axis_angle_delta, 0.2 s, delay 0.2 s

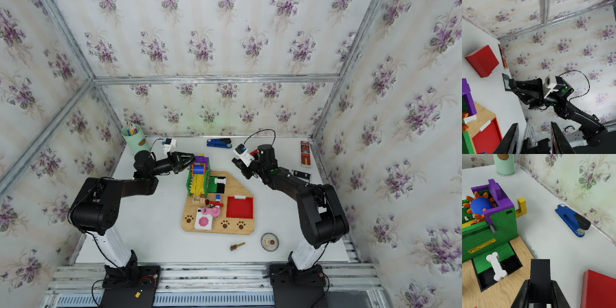R 424 -99 164, 59 64 -49, 77 -62 13, 20. L 401 101 232, 34 -94 4, -27 -5 96, 32. Camera -127 -60 887, 64 -1 -77, -1 -100 0

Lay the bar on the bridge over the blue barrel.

right position: -0.6 10.9 5.4; rotation: -0.09 -0.32 0.94 12.1; gripper: 0.0
left position: 0.5 0.1 -0.5; rotation: 0.33 0.17 0.93 1.0; gripper: 3.2
